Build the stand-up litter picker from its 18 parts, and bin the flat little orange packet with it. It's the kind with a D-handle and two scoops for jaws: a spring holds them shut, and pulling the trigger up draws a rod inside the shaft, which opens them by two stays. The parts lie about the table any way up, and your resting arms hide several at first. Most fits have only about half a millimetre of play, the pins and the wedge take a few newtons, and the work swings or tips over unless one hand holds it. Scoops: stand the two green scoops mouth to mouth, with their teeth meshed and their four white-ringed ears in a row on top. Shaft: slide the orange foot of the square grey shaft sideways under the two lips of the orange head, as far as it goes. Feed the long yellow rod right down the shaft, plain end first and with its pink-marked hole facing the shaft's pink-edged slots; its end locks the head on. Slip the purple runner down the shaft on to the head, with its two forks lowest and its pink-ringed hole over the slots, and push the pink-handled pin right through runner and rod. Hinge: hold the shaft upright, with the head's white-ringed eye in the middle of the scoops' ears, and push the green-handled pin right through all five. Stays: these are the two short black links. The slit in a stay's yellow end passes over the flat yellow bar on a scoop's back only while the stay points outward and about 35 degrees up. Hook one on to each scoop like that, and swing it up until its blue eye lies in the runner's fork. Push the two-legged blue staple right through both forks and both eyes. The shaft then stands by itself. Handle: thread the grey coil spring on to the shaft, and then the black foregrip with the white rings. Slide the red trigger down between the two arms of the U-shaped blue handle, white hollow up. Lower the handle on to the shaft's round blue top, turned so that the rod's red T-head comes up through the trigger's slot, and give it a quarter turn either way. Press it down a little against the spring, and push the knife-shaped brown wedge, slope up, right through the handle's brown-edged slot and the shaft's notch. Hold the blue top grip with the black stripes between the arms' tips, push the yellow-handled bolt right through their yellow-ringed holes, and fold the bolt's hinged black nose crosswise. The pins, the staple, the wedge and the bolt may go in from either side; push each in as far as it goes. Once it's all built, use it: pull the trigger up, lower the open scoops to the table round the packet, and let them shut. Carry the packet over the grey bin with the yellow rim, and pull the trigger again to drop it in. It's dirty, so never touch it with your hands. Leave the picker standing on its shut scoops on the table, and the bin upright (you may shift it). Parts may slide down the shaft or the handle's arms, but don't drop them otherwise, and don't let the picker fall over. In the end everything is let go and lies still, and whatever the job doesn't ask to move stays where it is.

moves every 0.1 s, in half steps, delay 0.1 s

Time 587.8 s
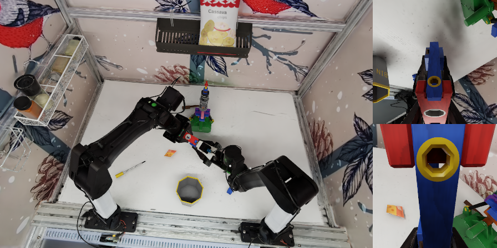C558 R513706354425520563555465576032 L506686349556583500553465577028

L517540509
L517538509
L517536509
L514536509
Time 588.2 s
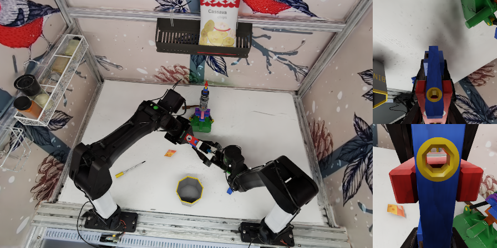C558 R513706354425520563555465576032 L507689349556583501553464577028

L515536510
L517540509
L518542510497500503490
L517540509
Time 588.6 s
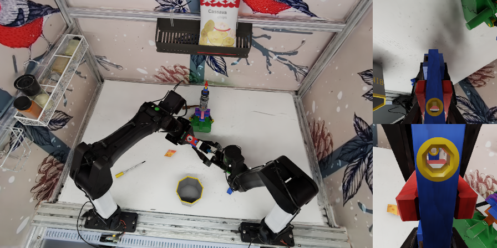C558 R513706354425520563555465576032 L508691350556583501552463577028

L514534509497500503514
L513530507496500501513
L511528506496500501512
L510528504
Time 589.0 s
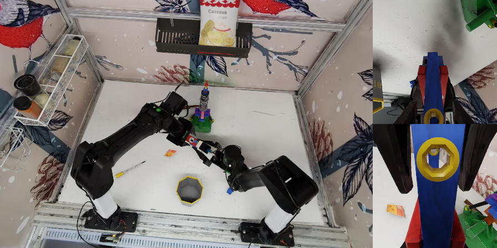C558 R513706354425520563555465576032 L508692350556583502552463577039

L508528506
L508526506
L507522504
L504512501
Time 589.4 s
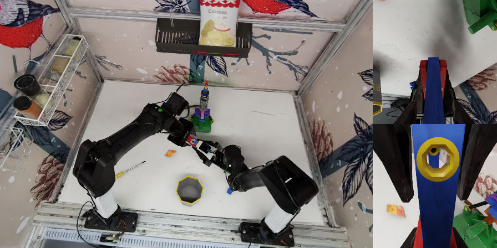C558 R513706354425520563555465576032 L509695351555584500553465578039

hold
hold
hold
hold
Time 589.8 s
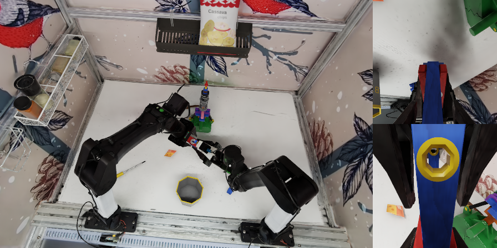C558 R513706354425520563555465576032 L509696351555584500553465577039

L489478497
L477456497
L458416491
L445376489
L425380500518510496500
L411404502530520496500
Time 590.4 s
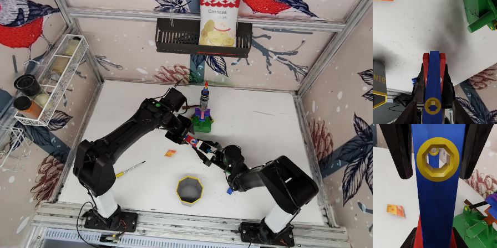C558 R513706354425520563555465576032 L504684352555583501552464577039

L409448504538528499500
L418476512542534501500
L433496520544538502494
L448500533550540500494
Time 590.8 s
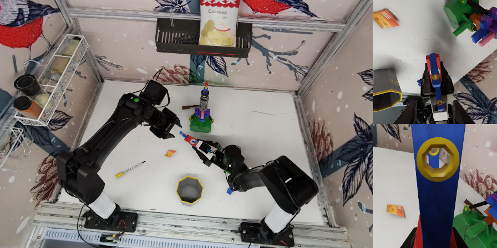C558 R513706354425520563555465576032 L491680353555583508561454564037

L467500546554540495500
L478502555557540495500
L486500563561540494500
L489500569561540494500
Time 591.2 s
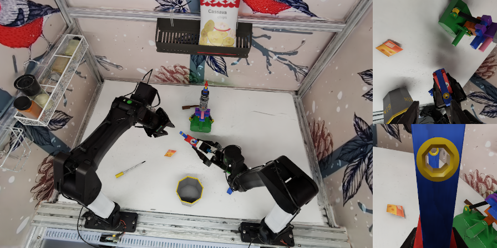C558 R513706354425520563555465576032 L486686360557581514570443543034

L490502573561540494500
L491504575561540494500
L493512576559540496500
L491518575558540497500
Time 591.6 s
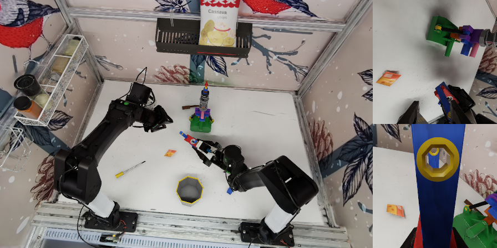C558 R513706354425520563555465576032 L484689369562575523574434516034

L494516575559540496500
L496514576561540497500
L500514575562540496500
L504514574562540496500
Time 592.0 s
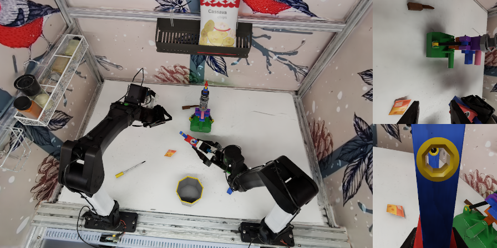C558 R513706354425520563555465576032 L483696378567569527573433488034

L508514572562538496500
L513514571562538496500
L516514571562538496500
L516514571562538496500
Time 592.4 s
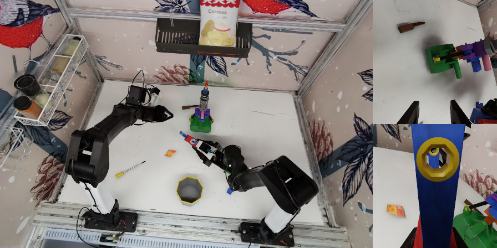C558 R513706354425520563555465576032 L484702387573562530568438462034

L514514572562538496500
L515508574564538494500
L517498578568538493500
L515492580569538491500
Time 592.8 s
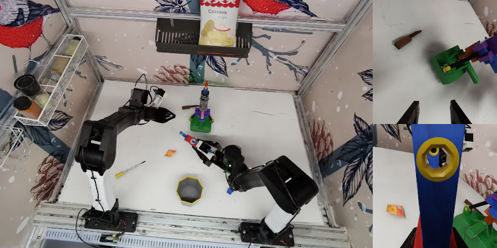C558 R513706354425520563555465576032 L487712395579555528559447439034

L517490578569538491500
L515494577568538493500
L514498572567538494500
L513500568564536494500
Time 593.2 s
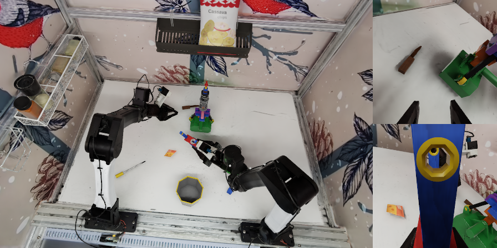C558 R513706354425520563555465576032 L490717405585546527546463419034

L506492550551528495500
L505490543545524495500
L503486538543522495500
L503488541541522494500
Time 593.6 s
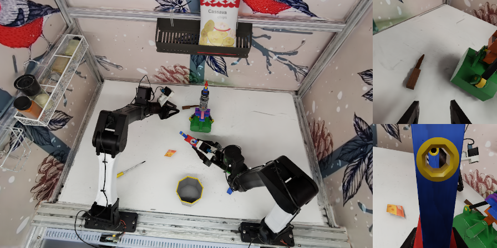C558 R513706354425520563555465576032 L492719411588540524535478409034

L499494537537518495500
L495492527527514496500
L494490525524512496500
L495486524524512496500
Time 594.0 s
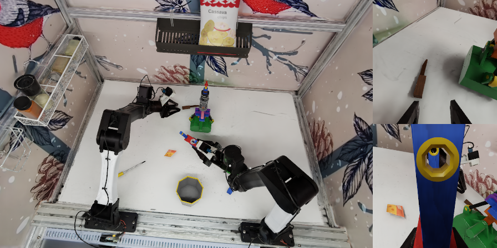C558 R513706354425520563555465576032 L493721414590537522528488405034

L495490524524512496500
L494498523521512496500
L494500523518510496500
L493496518514508497500
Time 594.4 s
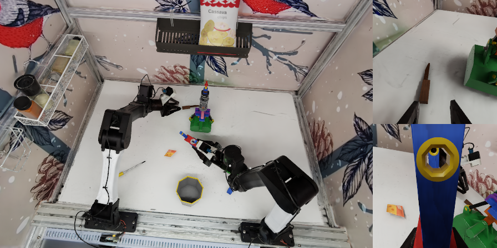C558 R513706354425520563555465576032 L494722417592535521524495403034

L490490513511506497500
L490486510509504497500
L490486510509504497500
L488486511509502497500
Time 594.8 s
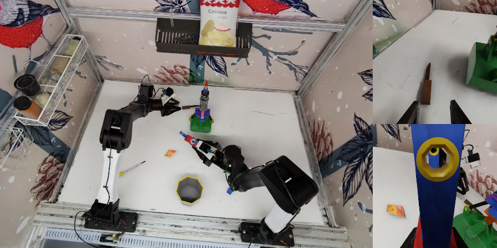C558 R513706354425520563555465576032 L494723417592534520522497403034

L488486511509502497500
L490488510506502497500
L494494506
hold
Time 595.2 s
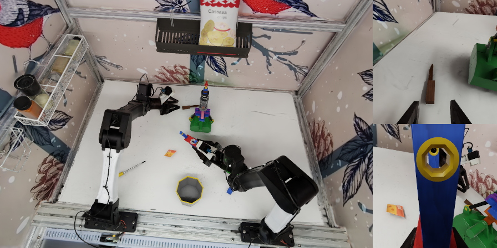C558 R513706354425520563555465576032 L493720419592533521522500402034

L503504497
L503504497
hold
hold
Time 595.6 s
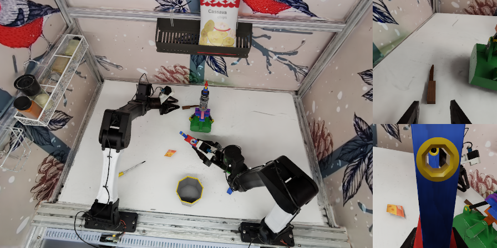C558 R513706354425520563555465576032 L493721419593532520521500402034

hold
L508510503498500507500
L515520507497500514500
L520530512497500520500
L521538513495498524500
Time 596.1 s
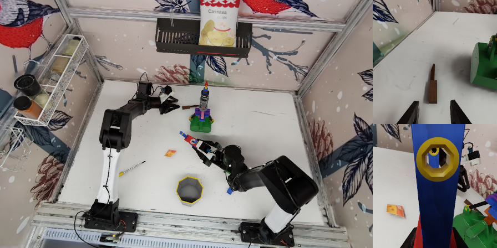C558 R513706354425520563555465576032 L493721421592535520521501402034

L525546506492498524500
L523548503493498521500
L514540500493498515500
L510536502494496511500
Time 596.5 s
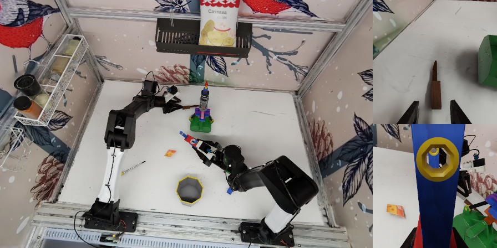C558 R513706354425520563555465576032 L497727422589543518520500402034

L508528503497496508500
L513522504500496506500
L513516504
L515514505
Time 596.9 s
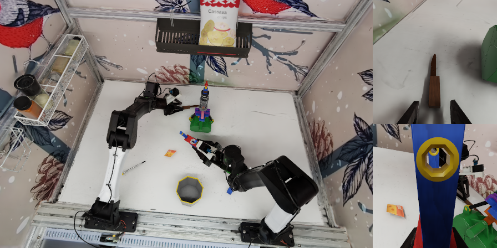C558 R513706354425520563555465576032 L498731421588545517520498402034

L517514509
L515514510
L514510512
L510504510
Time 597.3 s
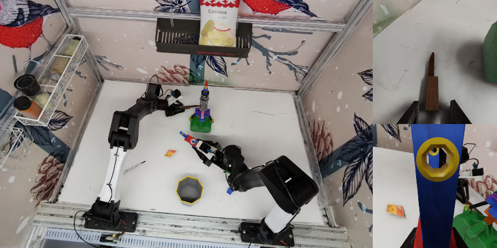C558 R513706354425520563555465576032 L500733421587546517520499402034

L507500510
L507500507503496503466
L507500507501498501466
L507500507501498501486
